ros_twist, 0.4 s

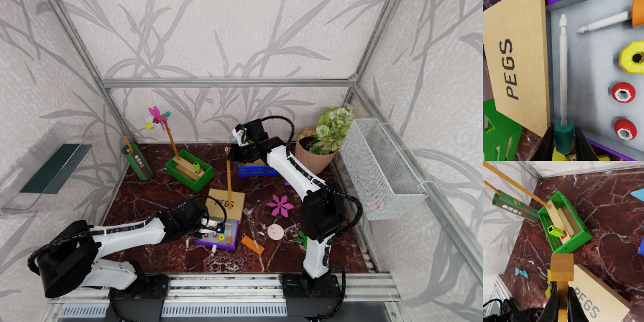R 414 -13 252, 35 67 -65, 36 -74 -56, 8. L 230 88 61, 48 -29 -83, -83 14 -54, 19. Camera -134 -61 878, 65 0 -76, -1 -100 0

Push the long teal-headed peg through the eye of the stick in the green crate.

right_twist: {linear: {x: -0.055, y: -0.044, z: 0.019}, angular: {x: -0.06, y: -0.09, z: 0.36}}
right_gripper: {position: 0.000}
left_twist: {linear: {x: 0.004, y: -0.017, z: 0.089}, angular: {x: -0.06, y: -0.01, z: -0.14}}
left_gripper: {position: 0.000}
